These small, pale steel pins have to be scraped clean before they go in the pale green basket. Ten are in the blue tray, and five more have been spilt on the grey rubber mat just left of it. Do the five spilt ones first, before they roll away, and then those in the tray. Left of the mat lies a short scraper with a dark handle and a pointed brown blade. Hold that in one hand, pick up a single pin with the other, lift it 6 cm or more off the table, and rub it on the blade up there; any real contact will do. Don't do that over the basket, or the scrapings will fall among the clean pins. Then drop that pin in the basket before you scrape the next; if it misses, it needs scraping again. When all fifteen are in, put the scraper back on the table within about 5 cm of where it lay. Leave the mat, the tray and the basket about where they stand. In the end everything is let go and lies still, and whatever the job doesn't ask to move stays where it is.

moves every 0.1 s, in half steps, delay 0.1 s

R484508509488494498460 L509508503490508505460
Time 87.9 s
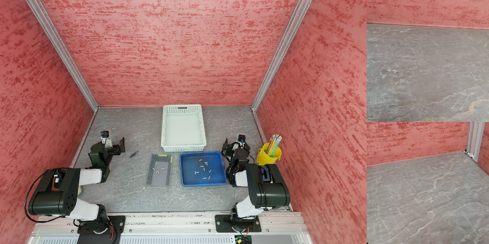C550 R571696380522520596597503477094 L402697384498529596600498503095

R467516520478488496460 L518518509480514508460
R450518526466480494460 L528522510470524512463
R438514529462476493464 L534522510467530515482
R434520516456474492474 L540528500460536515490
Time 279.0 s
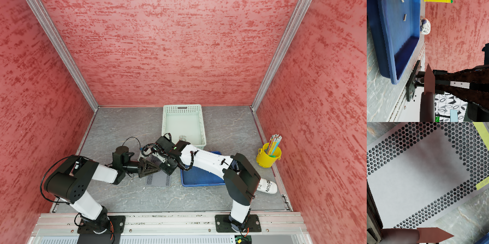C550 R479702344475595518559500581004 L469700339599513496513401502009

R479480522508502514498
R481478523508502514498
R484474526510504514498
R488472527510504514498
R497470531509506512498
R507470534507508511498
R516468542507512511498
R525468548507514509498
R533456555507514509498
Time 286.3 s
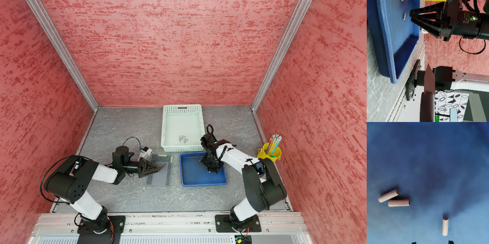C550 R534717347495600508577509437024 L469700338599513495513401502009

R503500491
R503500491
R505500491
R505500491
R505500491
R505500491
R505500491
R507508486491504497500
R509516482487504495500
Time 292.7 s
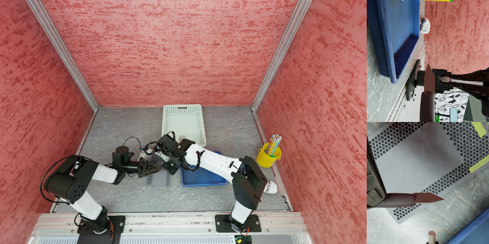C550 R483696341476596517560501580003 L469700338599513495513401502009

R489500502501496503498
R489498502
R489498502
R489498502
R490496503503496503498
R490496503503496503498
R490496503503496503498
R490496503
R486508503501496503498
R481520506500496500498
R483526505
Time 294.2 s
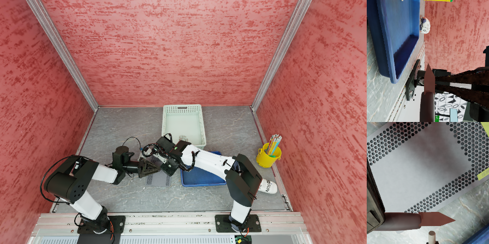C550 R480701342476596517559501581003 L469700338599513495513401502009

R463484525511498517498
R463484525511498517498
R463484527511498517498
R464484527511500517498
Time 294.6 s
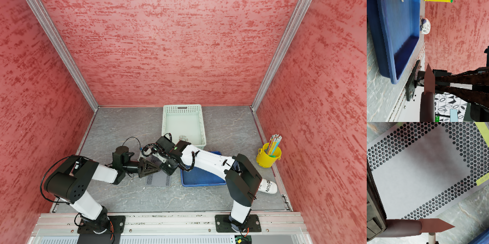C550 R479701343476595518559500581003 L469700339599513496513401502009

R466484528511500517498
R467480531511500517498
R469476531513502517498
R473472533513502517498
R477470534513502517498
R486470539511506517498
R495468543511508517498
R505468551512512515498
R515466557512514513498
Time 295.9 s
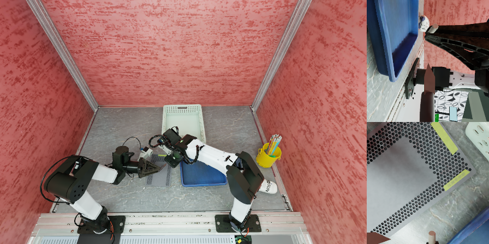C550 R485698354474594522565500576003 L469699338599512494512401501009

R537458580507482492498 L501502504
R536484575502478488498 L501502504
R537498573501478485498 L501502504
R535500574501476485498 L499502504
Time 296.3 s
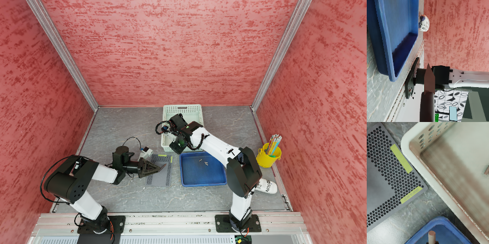C550 R491692369476593526561493579003 L469699338599512494512401502009

R524496551499480491498 L499502504
R524500551501480492498
R527508555501480492498
R530514570502480490498
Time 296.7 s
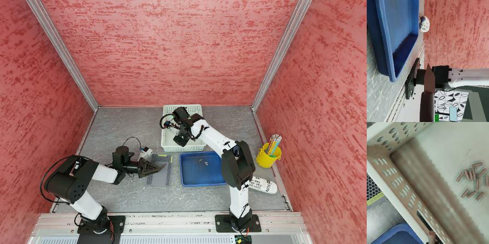C550 R495694379479594526553489584003 L469699338599512494512401502009

R524512556501486492498
R524522551501484492498
R525530549502482490498
R528538563504480489498
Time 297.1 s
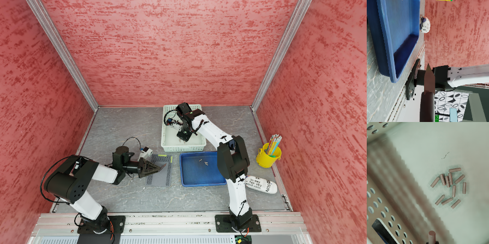C550 R499698388482595525547486587003 L469700338599513495513401502009

R526530550503486492498
R526534552505486491498
R524534558509484493498
R522538568512484491498
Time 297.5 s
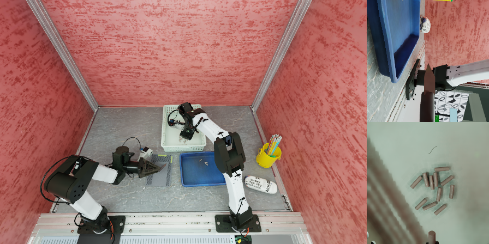C550 R503705394485596523539484591003 L469700338599513495513401502009

R528544570510486491498
R528540568510486491498
R517520551508488495522
R509504533508492496522
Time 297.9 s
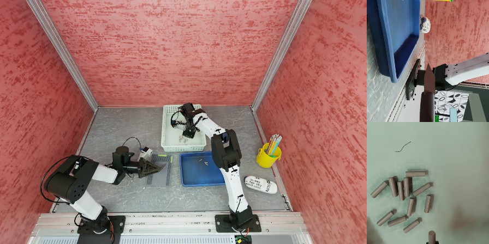C550 R507714402489596524532481593006 L469700338599513495513401502009

R503492522506496500515
R502488518506498500500
R501490515
R501490515
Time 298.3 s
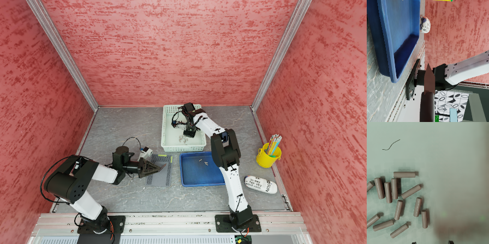C550 R507714404489596525529479593024 L469700338599513495513401502009

R508474501
R513458488
R524432464
R531402445
R538374431508500503500
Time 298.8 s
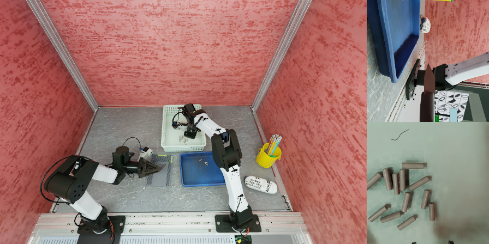C550 R509713401490597524529480594024 L469700338599513495513401502009

R543368424508500503500
R545398417505488498500
R546430415503476492500
R541460428502474490500
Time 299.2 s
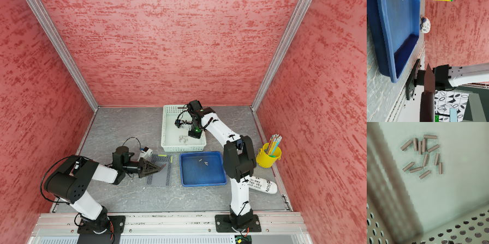C550 R513695390488595529526475593024 L469700338599513495513401502009

R541476428502470488500
R542480426506468489500
R539480435507470492500
R536486443512468491500
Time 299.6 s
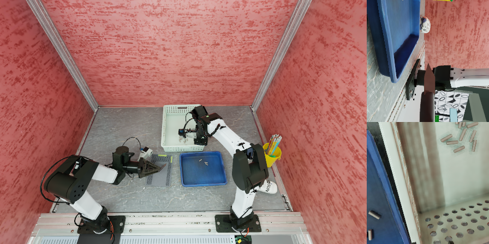C550 R519694376490596525510476596024 L469700338599513495513401502009

R534498447515464493500
R531508452511468493500
R522526468512468491500
R512540490515466493500
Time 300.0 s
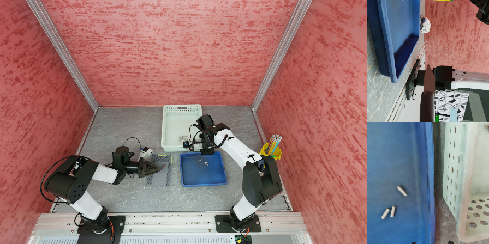C550 R524697366490596526493474596024 L469700338599513495513401502009

R508546495515470495500
R506544500515470495500
R502530511518472498500
R501524515518474498500
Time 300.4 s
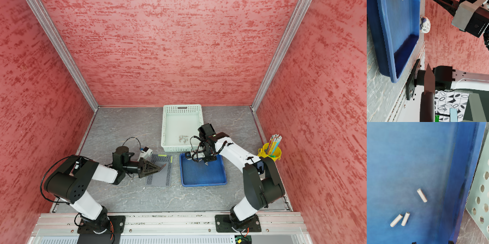C550 R526708361490596525477473594024 L469700338599513495513401502009

R501514515515480499500
R496508518514476497500
R493508519512472496500
R493510514510472495500
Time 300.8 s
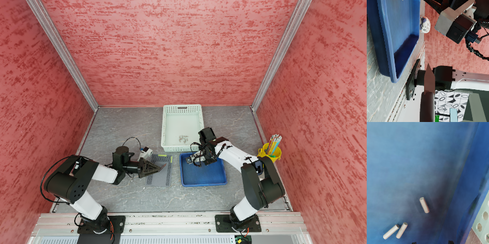C550 R526712362489595529466469589024 L469700338599513495513401502009

R495514509507474494500
R494518504505474493500
R494516504505478493500
R495516502504478495500
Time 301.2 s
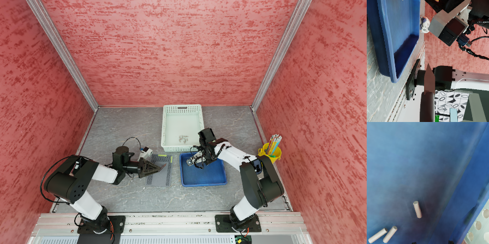C550 R525714364488594532454466582024 L469700338599513495513401502009

R495514502504480495500
R495512502502482494500
R494510500501486496500
R496508499501490498500
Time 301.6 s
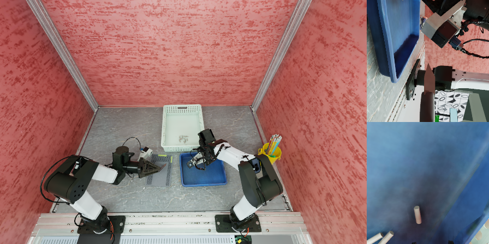C550 R525715364487594533446466577024 L469700338599513495513401502009

R498506499500494500500
R499504497
R499504497
R499504496
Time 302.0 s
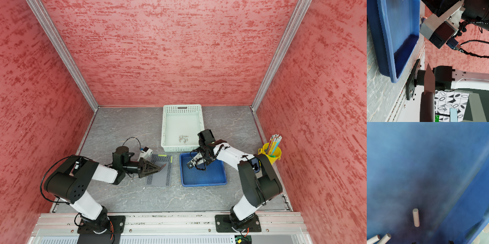C550 R524716365487593534444465575024 L469700338599513495513401502009

R499504496
R499504496
R499504496
R499504496
R499504496
R499504496
R499504496
R499504496
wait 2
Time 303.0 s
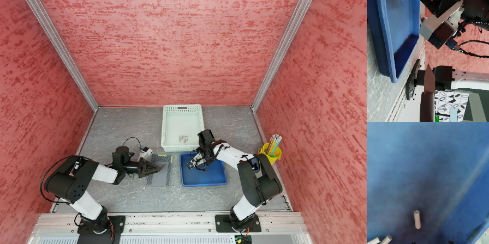C550 R524716364487593533444465575024 L469700338599513495513401502009

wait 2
R503508499497500497500
R505516498495498496500
R505520498493498495500
R505518498495498496500
R503514497495498496500
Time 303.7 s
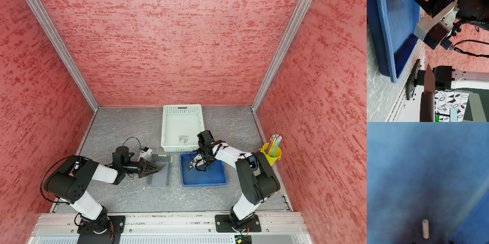C550 R524719364488595530442469575024 L469700338599513495513401502009

R503512499
R503512499496500499500
R503510499496500499500
R503512499
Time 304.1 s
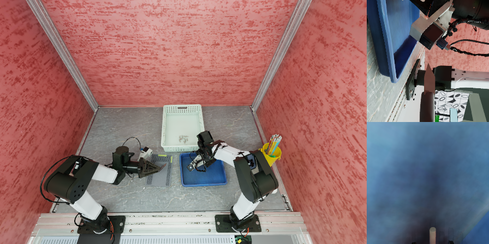C550 R525721363488595528441471576024 L469700338599513495513401502009

R503514497494500498500
R503514497
R501514496
R501514496494500498477
R503514497494500498477
R503510499496500499492
R505510493495500496500
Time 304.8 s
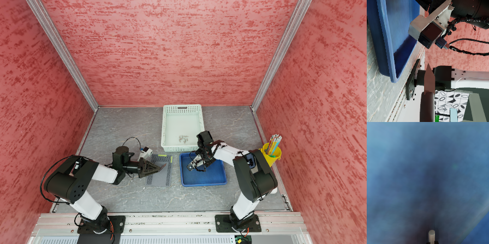C550 R524721364488595528441470575003 L469700338599513495513401502009

R505510491495500496500
R505510491495502496500
R505490491492506497498
R505468491491510501498
R490440486489526507498
R473416481487540512498
R453404476489550517498
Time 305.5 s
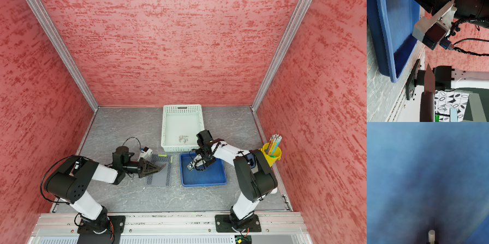C550 R524719362489597524445475580003 L469700338599513495513401502009

R440406465488554521498
R438422454486558520498
R438434449484560522498
R458450463487548517498
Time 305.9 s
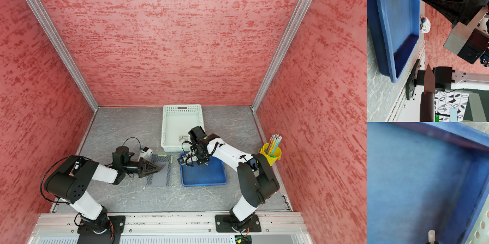C550 R514708358486597521466475591003 L469700338599513495513401502009

R456446469489550517498
R447442470491552518498
R454444479495544515498
R445442476494546517498
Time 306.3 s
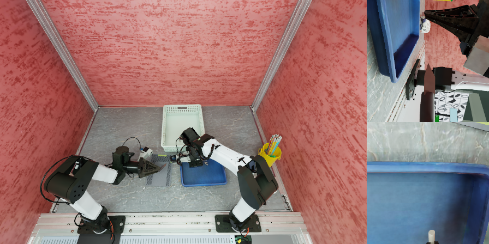C550 R506704352485597517486481597003 L469700338599513495513401502009

R446444472491550518498
R456450480495542515498
R448450474494544517498
R445450471491550518498
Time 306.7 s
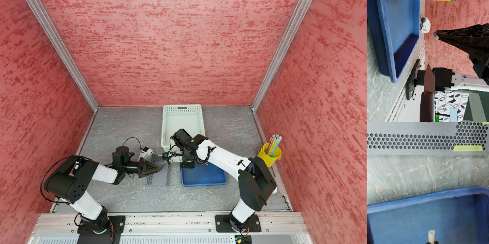C550 R498699347482597516505484599003 L469700338599513495513401502009

R454454479495544515499
R452456480493542514499
R457460482493544514499
R457462484493542512499
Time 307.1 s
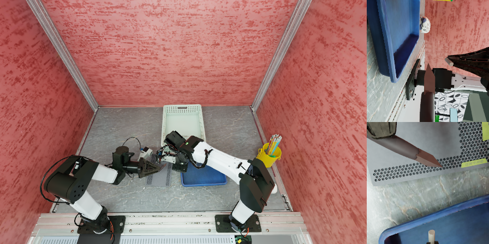C550 R490694342478596516523489597003 L469700338599513495513401502009

R460480492493542512499
R471496504494540511499
R481504512497538509499
R479502516498532510499
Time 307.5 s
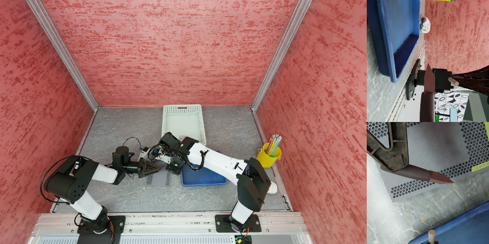C550 R485693339477596514539496592003 L469700338599513495513401502009

R477502515500528511499
R477504515501526509499
R483502513504518508499
R485504512504518508499
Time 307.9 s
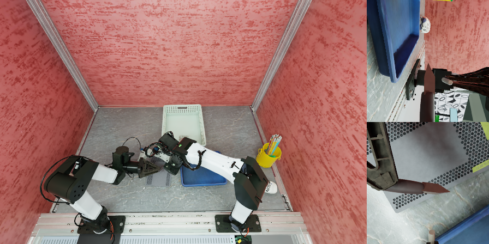C550 R483695340477596514550499587003 L469700338599513495513401502009

R485504512504518508499
R483502511504516508499
R485500512504514508499
R488498510504512506499
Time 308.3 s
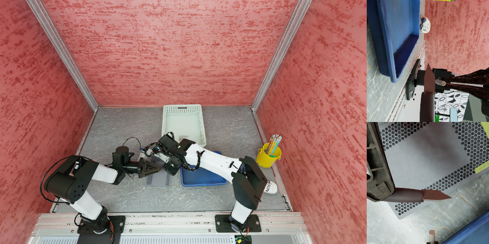C550 R482697340476596515555501584003 L469700338599513495513401502009

R490496511503510503499
R490496511505506504499
R492494510505506504499
R492490510505504504499
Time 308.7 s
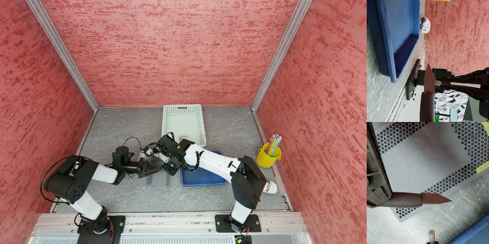C550 R482698340476596515557502582003 L469700338599513495513401502009

R492490510505504504499
R492490510506504502499
R492490510506504502499
R492490510505504504499
R492490510505504504499
R492490510505504504499
R492490510505504504499
R492490510505504504499
R491498514506504502499
R487506517504504501499
R487512517
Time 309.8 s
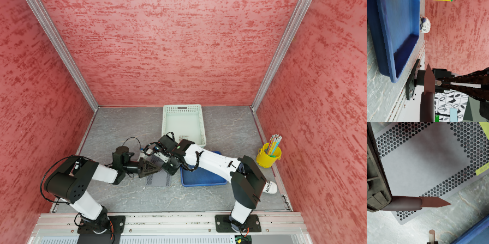C550 R482698341475596515558502581003 L469700338599513495513401502009

R488514515
R478498524508502507499
R469486531514502514499
R467482533513502516499
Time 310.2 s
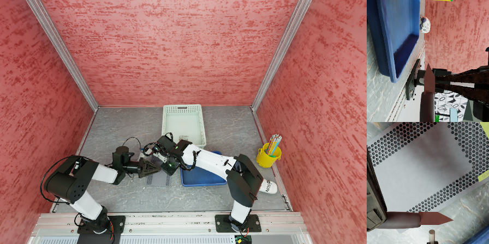C550 R480700342474595516558502581003 L469700338599513495513401502009

R467482531513502516499
R469482531514502514499
R467482531513502516499
R470482529513502516499
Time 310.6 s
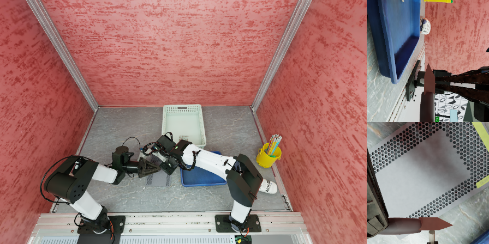C550 R479700343473595517558502581003 L469700339599513496513401502009

R472480530512502515499
R473478533513502516499
R475474533513504516499
R479470535513504516499
R482468538513506516499
R493468542513508516499
R500466547512510513499
R512466554513514511499
R521466554513516511499 L501498496
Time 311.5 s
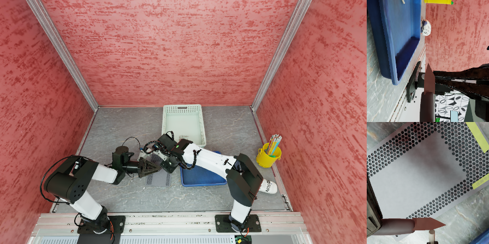C550 R480700345473594518560503580003 L469700339599513497513401502009

R528458563512512509499
R535454568511508506499
R539450578509504503499 L499502508
R538452582509500499499 L498502510
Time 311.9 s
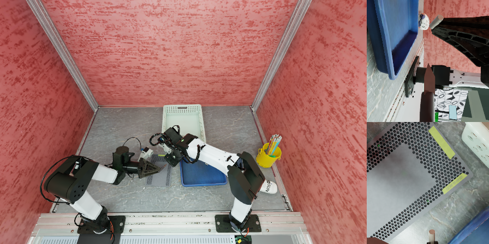C550 R485697355472593523567502574003 L470699337599512493512401502009

R535466573504498495499 L498502510
R532488569499498491499 L498502510
R532500569495496490499 L498502510
R531502571495498490499 L498502510
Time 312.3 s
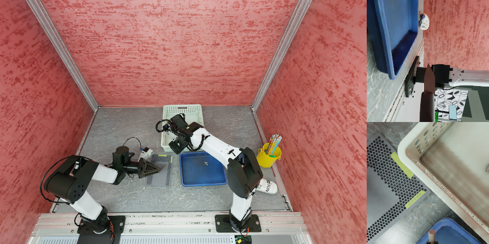C550 R490692369473592527569499572003 L470699337599512493512401502009

R531506573497498490499 L498502510
R531512573497498490499 L499502508
R530516569497496490499 L499502508
R531530567497498490499 L500502506
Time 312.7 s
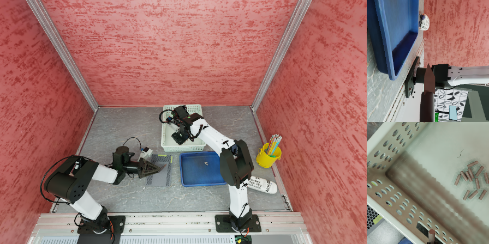C550 R494694382478594527571496571003 L470699337599512494512401502009

R531542560497498490499 L500502506
R529548555499498491499 L500502506
R529554555499500491499 L500500506
R527556561503500492499 L500500506
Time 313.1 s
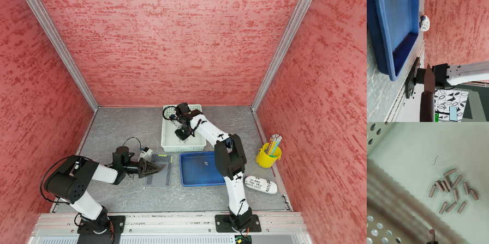C550 R498702391482595524571496570003 L470700338599512494512401502009

R519546558507500494499 L500502506
R519540554507500494499 L500500506
R517536553507500494499 L500500506
R512518543508500496523 L498502506
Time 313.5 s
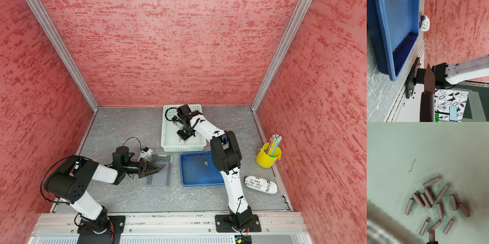C550 R501712397485596523572495569003 L470700338599512494512401502009

R510506531508500496523 L500502506
R508496518507498498516 L501502504
R505492515505498498500 L501500504
R506492513 L498500506
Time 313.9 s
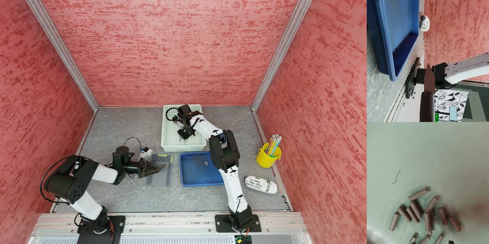C550 R502714400486596524573493569024 L470700338599512494512401502009

R507494511 L498500506
R515478501 L501500504
R523462489 L501500504
R534434470501496496500 L501500504
R548406451499496496500 L498500506
R560380435500494494500 L501500504
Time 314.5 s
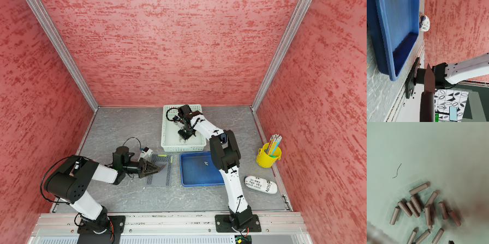C550 R503712398486596523572493569024 L470700338599512494512401502009

R565372426500494494500 L501500504
R569402417496494492500 L501500504
R568434412493494491500 L498500506
R565462415491494490500 L498500506
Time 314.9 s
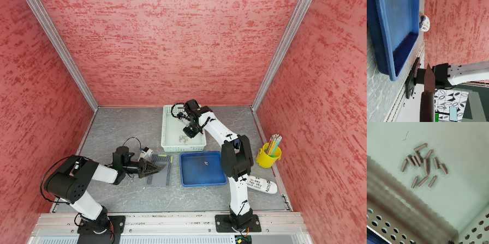C550 R510695389486596525571492570024 L470700338599512494512401502009

R564480417491494490500 L501500504
R564488417495494492500 L501500504
R563490421496494494500 L501500504
R558502428498494495500 L498500506
